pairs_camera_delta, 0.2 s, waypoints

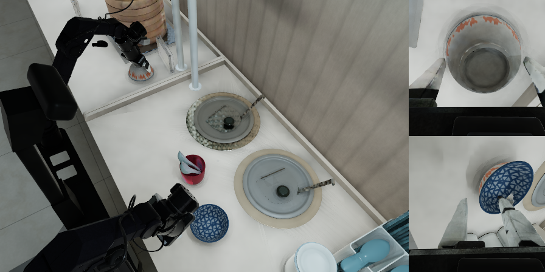R -54 266 816, 30 36 88, 69 -72 6, 39. L -296 -319 1291, 16 35 92, 83 46 -32, 101. Camera 920, -1 -57 -82

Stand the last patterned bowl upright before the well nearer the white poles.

R: position x=-11 y=-20 z=+5 rotation rx=+4.4 ry=-5.4 rz=+2.6 grip=+1 | L: position x=+6 y=-32 z=-42 rotation rx=+2.0 ry=+2.4 rz=-1.6 grip=-16
